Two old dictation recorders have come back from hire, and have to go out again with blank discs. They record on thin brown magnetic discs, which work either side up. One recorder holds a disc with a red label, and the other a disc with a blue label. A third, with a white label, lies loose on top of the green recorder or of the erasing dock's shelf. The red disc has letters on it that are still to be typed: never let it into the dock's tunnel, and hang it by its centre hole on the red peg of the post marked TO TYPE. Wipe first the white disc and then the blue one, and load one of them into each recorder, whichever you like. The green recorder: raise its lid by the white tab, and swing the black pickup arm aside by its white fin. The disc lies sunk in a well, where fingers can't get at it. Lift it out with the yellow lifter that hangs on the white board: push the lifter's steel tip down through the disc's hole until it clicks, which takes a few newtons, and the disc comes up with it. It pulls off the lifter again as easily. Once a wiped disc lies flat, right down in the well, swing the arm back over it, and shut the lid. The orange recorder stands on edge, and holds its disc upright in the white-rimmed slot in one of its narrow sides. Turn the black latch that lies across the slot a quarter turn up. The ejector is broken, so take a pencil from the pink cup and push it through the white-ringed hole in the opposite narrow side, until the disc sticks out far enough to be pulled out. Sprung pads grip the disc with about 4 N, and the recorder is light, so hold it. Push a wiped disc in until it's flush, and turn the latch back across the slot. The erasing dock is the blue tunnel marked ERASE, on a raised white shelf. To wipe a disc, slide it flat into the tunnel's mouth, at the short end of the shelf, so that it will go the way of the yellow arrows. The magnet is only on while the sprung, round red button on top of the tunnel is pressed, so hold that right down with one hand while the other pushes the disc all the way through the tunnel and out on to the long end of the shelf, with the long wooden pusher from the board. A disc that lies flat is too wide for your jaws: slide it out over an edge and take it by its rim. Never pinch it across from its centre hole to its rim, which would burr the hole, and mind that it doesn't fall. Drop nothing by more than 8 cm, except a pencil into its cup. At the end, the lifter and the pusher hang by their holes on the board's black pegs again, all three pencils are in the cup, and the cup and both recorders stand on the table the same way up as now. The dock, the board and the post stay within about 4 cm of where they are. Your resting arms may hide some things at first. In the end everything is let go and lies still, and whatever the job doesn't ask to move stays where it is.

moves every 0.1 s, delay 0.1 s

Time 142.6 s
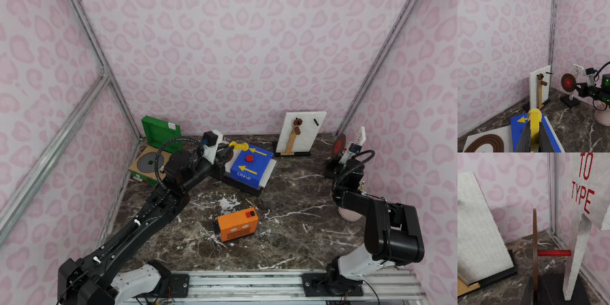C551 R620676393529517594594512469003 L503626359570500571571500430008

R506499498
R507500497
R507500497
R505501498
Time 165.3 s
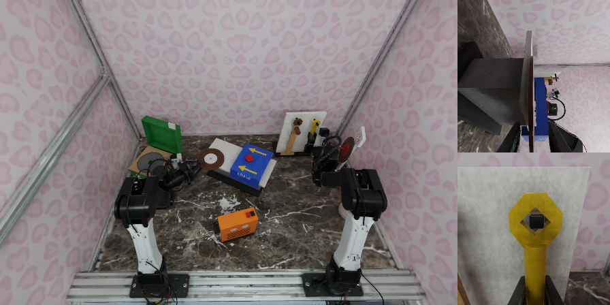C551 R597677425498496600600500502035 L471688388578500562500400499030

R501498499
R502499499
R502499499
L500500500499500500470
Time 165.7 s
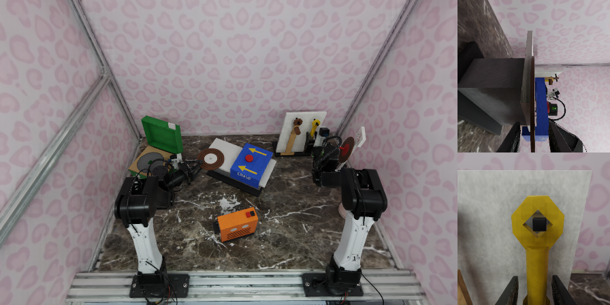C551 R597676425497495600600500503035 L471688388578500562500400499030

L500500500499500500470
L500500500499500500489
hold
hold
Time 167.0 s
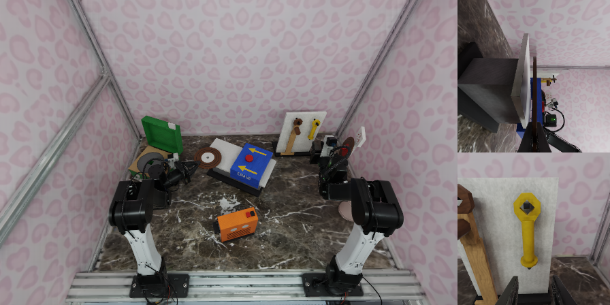C551 R600673408500499600600500500035 L467683386577501564500400501004

R513508475481505505500 L464484487503488501497
R517509469477507506500 L460483488504482503497
R518510463474508507500 L460481489504478504497
R519514457471510508500 L462483489503475505497
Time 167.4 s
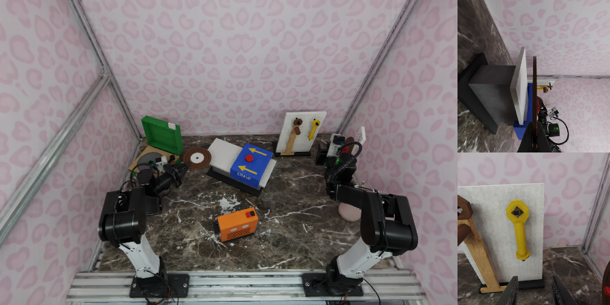C551 R604670400504514599600504496035 L455680381566502575501400502004

R519517454469510509500 L461486492502474505497
R519520452467511509500 L461492496500472504497
R519517451468511509500 L459498498498471504497
R518512449469511508500 L458502502496471504497
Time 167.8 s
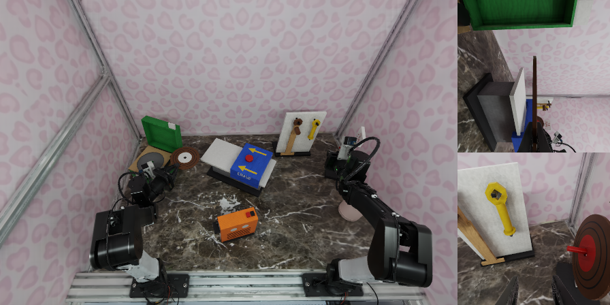C551 R611670388511539592598508485035 L445677378545505589503400503004

R517511446469510508500 L456504505495471504497
R511512458476508507500 L466502506497478503497
R509511457476508507495 L465505508497478503497
R509510453475508507495 L461505510497477502497
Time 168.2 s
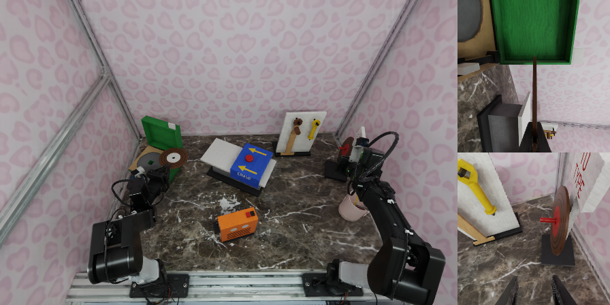C551 R616671377515559580596510475033 L436679379524511596503401511004

R508504461480507505500 L468502509499481502497
R509499457481507505500 L465503513499480502497
R508500452478508506500 L462503517499478501497
R506500458482507505500 L468499516500481501497
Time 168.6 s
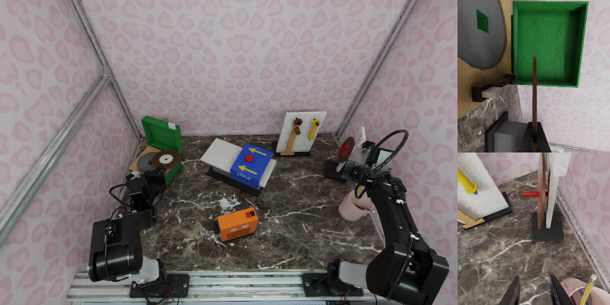C551 R620671366517573566593510466031 L427684381506518598502402517004

R505498456481507505500 L464497516501480500497
R505502450478507506500 L460498516501478500497
R505500457481506504500 L467497514502482499497
R505500457480506504500 L472501511502484500497
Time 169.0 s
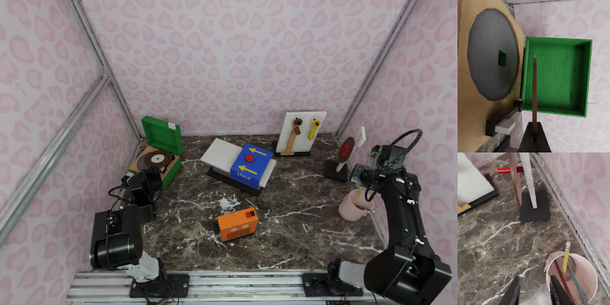C551 R624668356518582554590509457031 L418688385489521597498402521004

R503505458479505505500 L477502509503487500497
R505505457479505505500 L479502510504489500497
R502504466484503503500 L484494509505492501497
R499503469485502503500 L487487508507494501497
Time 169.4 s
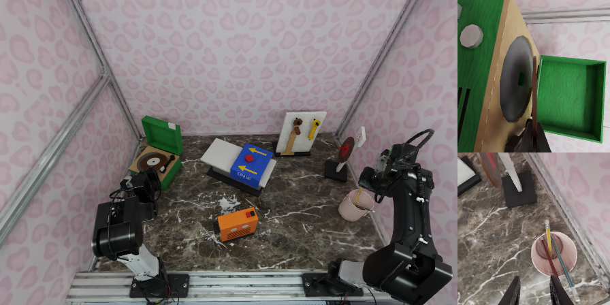C551 R626668348517590541587506451031 L414693386480525595495403525004

R498502472486501503500 L488488507506494501497
R501500474487502503500 L489489507506495501497
R500500475488502502500 L490489507506495501497
R499500477489501502500 L491487507507496502497
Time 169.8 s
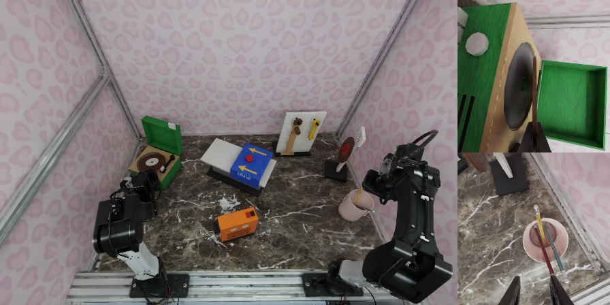C551 R627668343516593533585504448031 L412695386478526594494403526004

R499500478490501502500 L491487508507496502497
R500500479490501502500 L491487508507496502497
R499500479490501502500 L491487508507496501497
R498500482491500501500 L492486507506496501497
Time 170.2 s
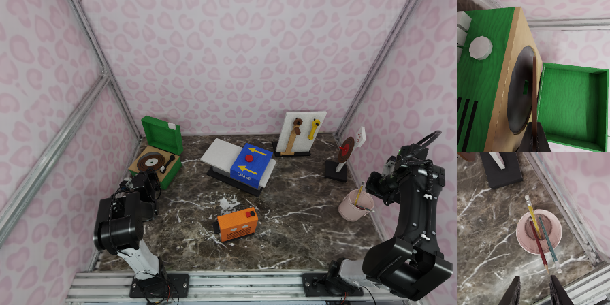C551 R628668340515595528584503446031 L412695387476525594494403525004

R497500485493500501500 L492486506506497501497
R497499487494500501500 L493486506506497501497
R497499489495500500500 L494486506506498501497
R498499490495499500500 L494486506506498501497
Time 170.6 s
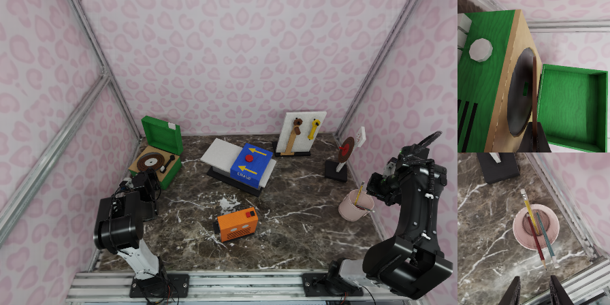C551 R628668338514596526584502446031 L411695387476525594494403525004

R497499490495499500500 L494486506506498502497
R497499492496499500500 L494488506505498501497
R498500494 L496492503504498501497
R499501497 L498496501
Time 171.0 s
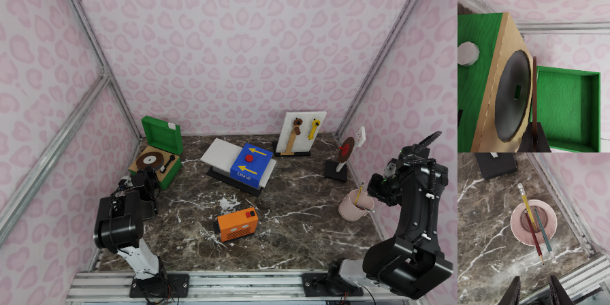C551 R628667336514596522584500446031 L410692389474521594495402520004

hold
hold
L501502500
L501502500
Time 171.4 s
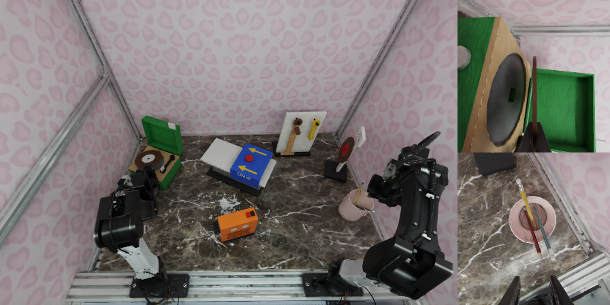C551 R627668336514597521584499446031 L409692389473519594495402519004

L501502500
L501502500
L501502500
L501502500
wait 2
L501506499
L501511499498501500497
L501514500
L501512500
L500506502
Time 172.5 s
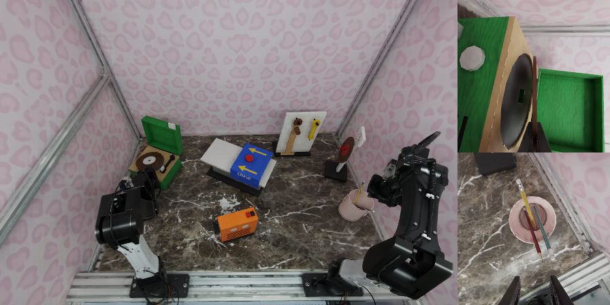C551 R627668336514597521584499446031 L409696389473522594494403522004

L499500504
L499500503
L499499502
hold
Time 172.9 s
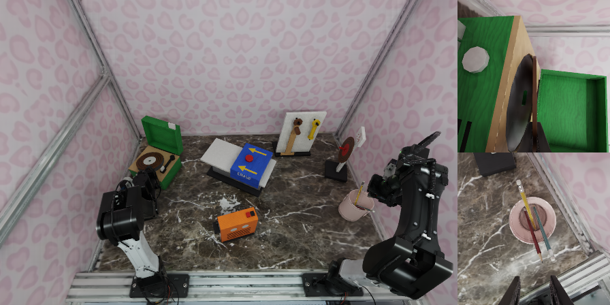C551 R628667336514597521584499446031 L409696390473521594494402520004

hold
L499499501497500500514
L500499501495500500500
L500499501493500499500
L500496500493500499494
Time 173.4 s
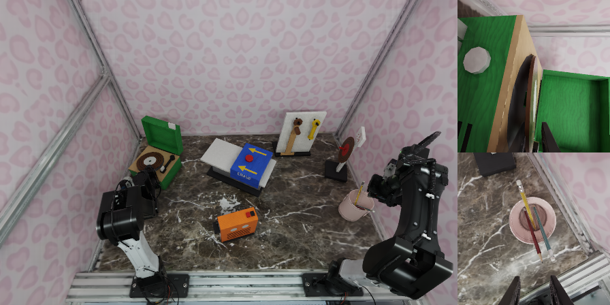C551 R628667336514597521584499446031 L409698390473525593493403524016

L500493500493500499500
L501494500492500498500
L501496499491500498508
L501497498491500498508
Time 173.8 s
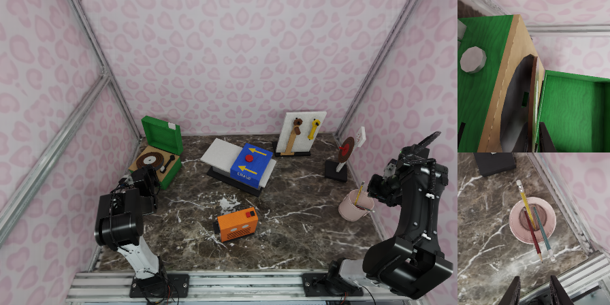C551 R628667336514597521584499446031 L409696391474530592492405529012

L501498498491500498510
L501498498491500498506
L501498498490500498505
L501497497490500497500
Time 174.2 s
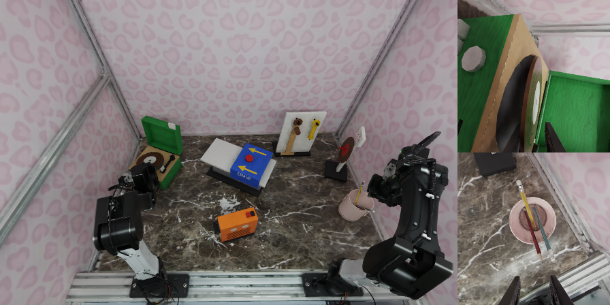C551 R628667336514597521584499446031 L409696392475538589490407536023

L501497497490500497500
L501498496490500497500
L503500494490500497500
L505500492491501497500
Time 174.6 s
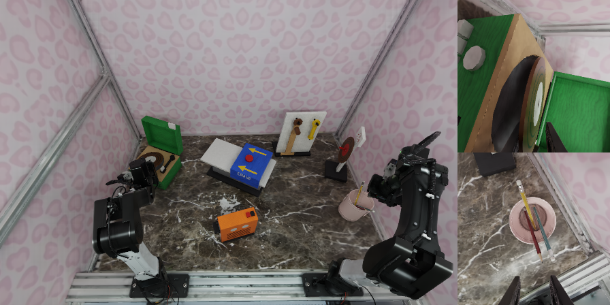C551 R628667336514597521584499446031 L409696392476547585488412545025

L507498486493501498500
L508496481496500499500
L508495478
L508499474
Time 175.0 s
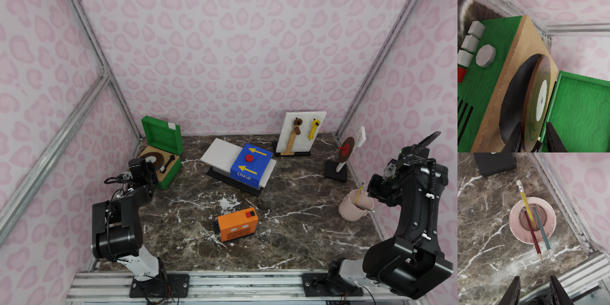C551 R628667336514597521584499446031 L409694389476550584487413548025

L507504479497500499500
L505505486497500499500
L503495490496502502500
L502487490495504504500
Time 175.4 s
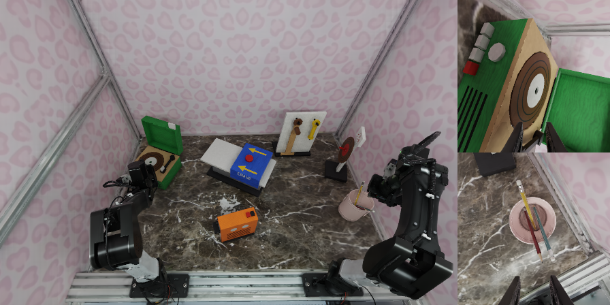C551 R628667336514597521584499446031 L410694386476550583487414549025

L502485490493509509500
L502483492492514514500
L501488492491517517500
L502493490489519519500
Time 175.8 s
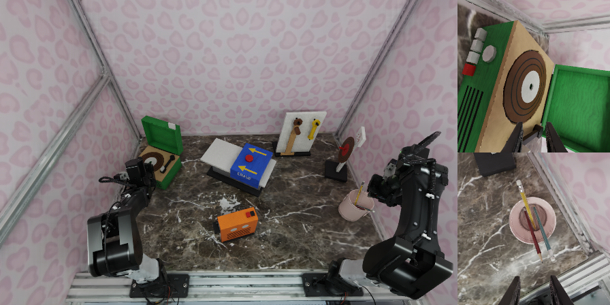C551 R628667336514597521584499446031 L410690384478552583500415553025

L504494490489520519500
L504492491489521519500
L504490491490521519500
L503490491490521519500
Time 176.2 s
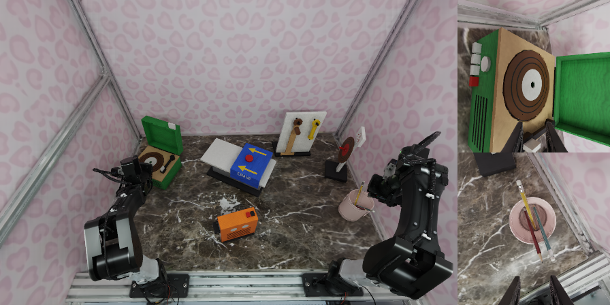C551 R628667336514597521584499446031 L410689383483556581521422559025

L504491490491522519500
L505491490491522519500
L505491490492523519500
L506491490492523519500
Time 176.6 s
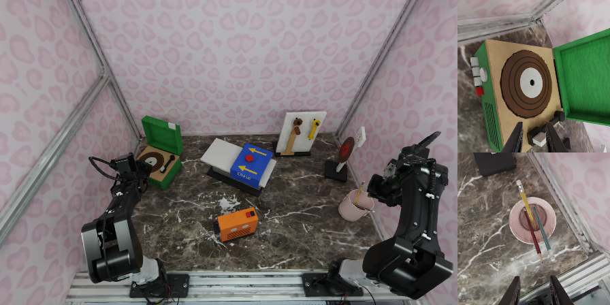C551 R628667336514597521584499446031 L410687382489560579548434558025

L506491491493524518500
L507491491493524518500
L508491492494524517500
L510493492494525517500
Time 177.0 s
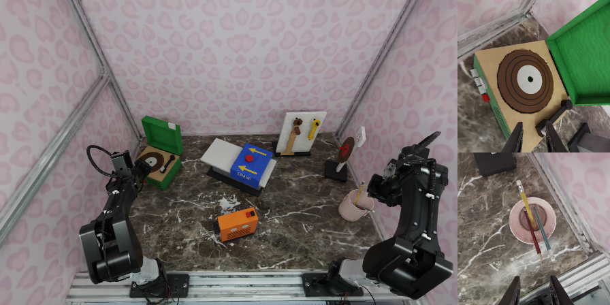C551 R628667336514597521584499446031 L411685381494563577569447549025

L511495492494525516500
L512497493494525516500
L513499493494526515496
L513502494494526514500
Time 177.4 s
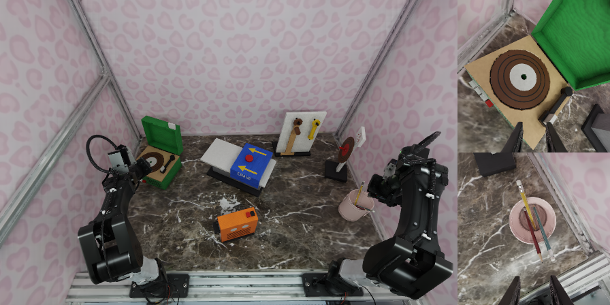C551 R628667336514597521584499446031 L412682381500565576584459535024

L515505495494526514500
L516506495494527513500
L517506495495527513500
L518505497495527513500
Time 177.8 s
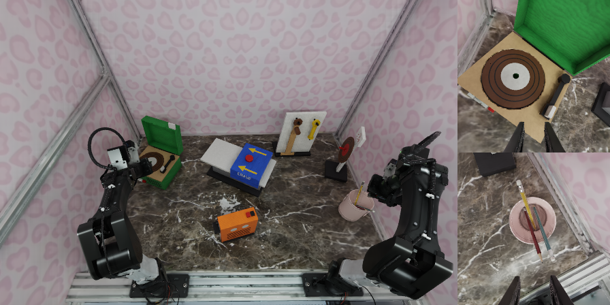C551 R628667336514597521584499446031 L415682381508569572595473515022

L518506497496527513500
L518506497496527512500
L519506497496527511500
L519506497496526510500
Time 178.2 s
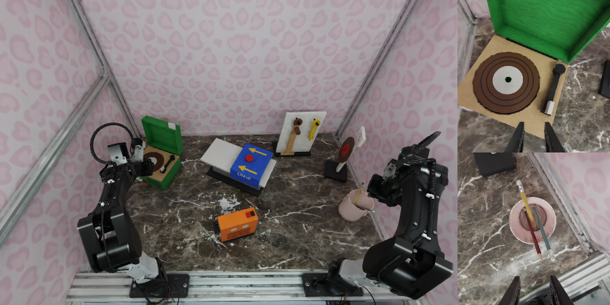C551 R628667336514597521584499446031 L417683382515572568599488491022

L518505496497522508500
L518506495497521507500
L518506496497521507500
L517505497497519506500
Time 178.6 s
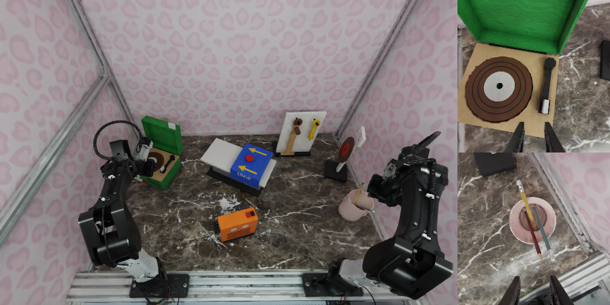C551 R628667336514597521584499446031 L420684383519574564597497475022

L514504496498514504500
L512503494498510501500
L510502494498507499500
L509502494497505498500
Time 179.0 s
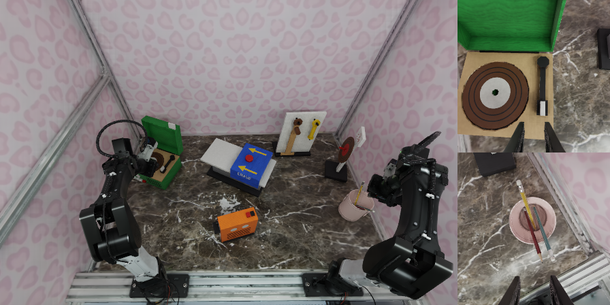C551 R628667336514597521584499446031 L421685383521576562593503465022

L509501494497504497500
L509501495497504497500
L508501495498503498500
L506501497
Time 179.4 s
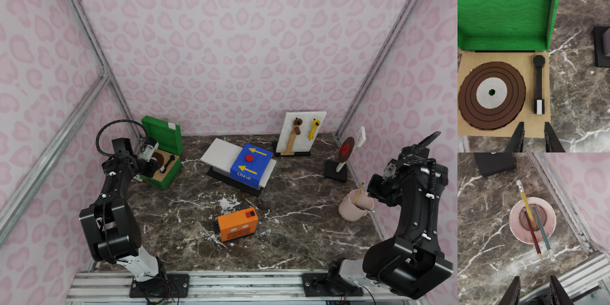C551 R628667336514597521584499446031 L422685383524576560593501462022

L504501498
hold
hold
hold
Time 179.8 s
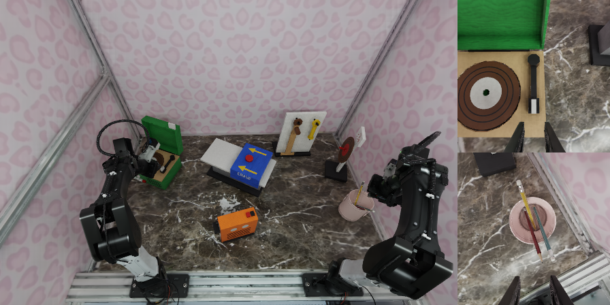C551 R628667336514597521584499446031 L424685382525577559592500461022

hold
L501508506
L504516511
L504523514
L502527513
L499527507
L496525504
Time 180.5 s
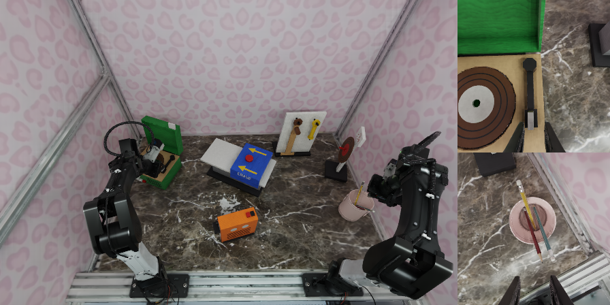C551 R628667336514597521584499446031 L426691385527577558591500458022

L496517502
L496511502
L496507502
L496507501
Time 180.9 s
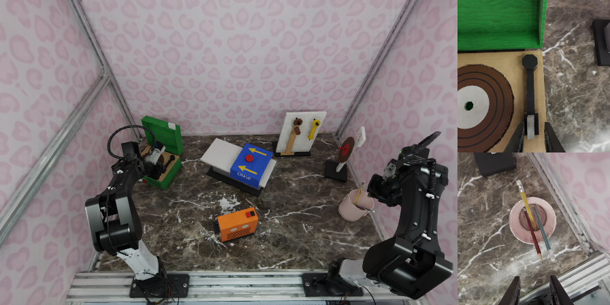C551 R628667336514597521584499446031 L426694386527576559591501458022

L489507502499502500500
L482507505498507500500
L479504509499513500500
L478496511501516501500
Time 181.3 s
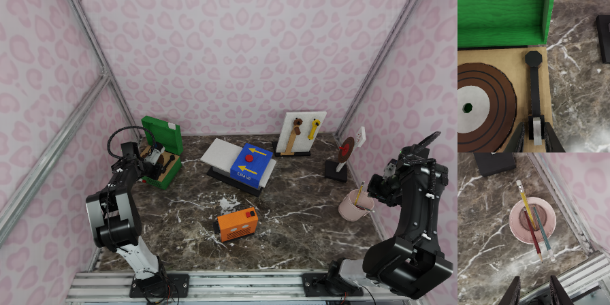C551 R628667336514597521584499446031 L423697388528577557590499456022

L485494510502517501500
L489494509501518501500
L491494509501517500500
L491494509501517499500
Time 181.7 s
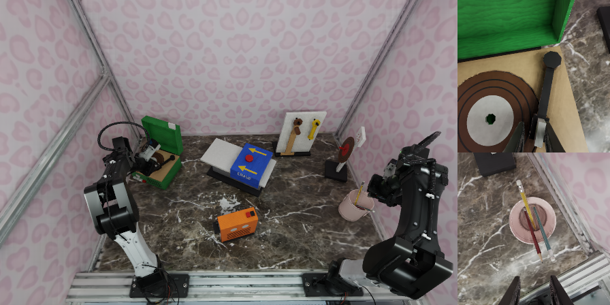C551 R628667336514597521584499446031 L417697393536578552582500443022

L493495508501516499500
L494495507501515499500
L495495506501514499500
L496495506500514498500
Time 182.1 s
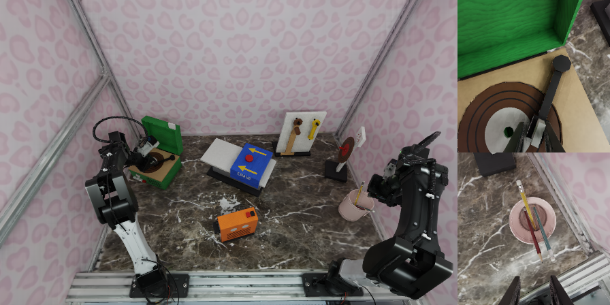C551 R628667336514597521584499446031 L414697398542578547573501432022

L497496506500513498500
L496495507501512498500
L495495507503509499500
L495495506504506500500
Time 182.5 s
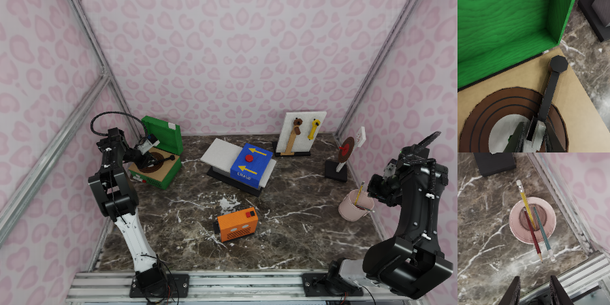C551 R628667336514597521584499446031 L415697399549578538565496424022

L495488504505502501500
L495482503505499500500
L494475499505497500500
L493468495505495500500
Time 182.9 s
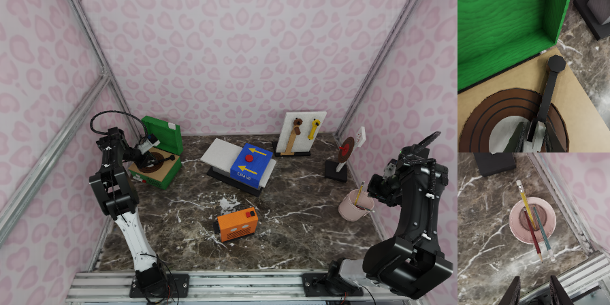C551 R628667336514597521584499446031 L415697399550578538564497423022

L490460487505493500500
L488453481505491501500
L489460483504493500500
L494473488502496500500
